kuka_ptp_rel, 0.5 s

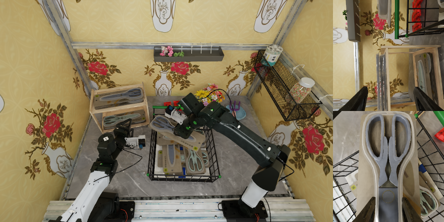R joints 46 99 106 -68 -5 -8, 280 0 253, 27 40 -87, 82 -57 -1, 38. L joints -7 50 23 18 13 90, 325 231 226, 93 -33 -15, -15 2 -99, 67. Camera -127 57 884, 64 0 -77, -1 -100 0

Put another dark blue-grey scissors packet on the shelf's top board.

R: PTP_REL {A1 1.42, A2 3.39, A3 5.66, A4 -2.05, A5 2.67, A6 4.83}
R: GRIP(0.0)
L: PTP_REL {A1 -11.83, A2 -5.27, A3 -1.36, A4 1.96, A5 -3.27, A6 -0.67}
L: GRIP(67.7)
